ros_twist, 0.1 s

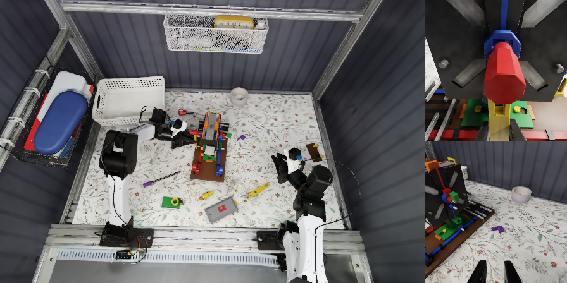R 270 -263 200, 84 48 -25, 49 -87 -1, 19. L 400 63 89, -11 -98 -14, -99 11 3, 19. Camera -100 -15 981, 48 -1 -88, 2 -100 2

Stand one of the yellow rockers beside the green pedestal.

right_twist: {linear: {x: 0.000, y: 0.000, z: 0.000}, angular: {x: 0.00, y: 0.00, z: 0.00}}
right_gripper: {position: 0.017}
left_twist: {linear: {x: -0.002, y: 0.001, z: 0.007}, angular: {x: -0.05, y: 0.02, z: 0.01}}
left_gripper: {position: 0.012}
